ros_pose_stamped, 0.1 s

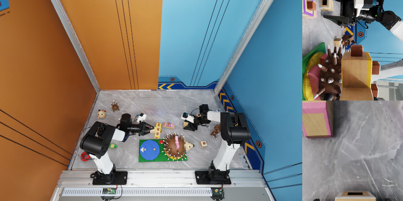R 357 -208 17, 18 62 -76, 96 -28 -1, 63. L 262 52 133, 1 -99 -11, 0 -11 99, 31. Camera -124 56 884, 65 0 -76, 0 -100 -1
right_pose: {position: {x: 0.3566, y: -0.2085, z: 0.0170}, orientation: {x: -0.753, y: -0.560, z: -0.273, w: 0.210}}
right_gripper: {position: 0.0626}
left_pose: {position: {x: 0.2616, y: 0.0522, z: 0.1331}, orientation: {x: 0.746, y: 0.003, z: 0.005, w: 0.666}}
left_gripper: {position: 0.0313}

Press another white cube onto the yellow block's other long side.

right_pose: {position: {x: 0.3596, y: -0.2094, z: 0.0179}, orientation: {x: -0.755, y: -0.558, z: -0.275, w: 0.204}}
right_gripper: {position: 0.0614}
left_pose: {position: {x: 0.2618, y: 0.0521, z: 0.1333}, orientation: {x: 0.745, y: 0.003, z: 0.005, w: 0.667}}
left_gripper: {position: 0.0000}
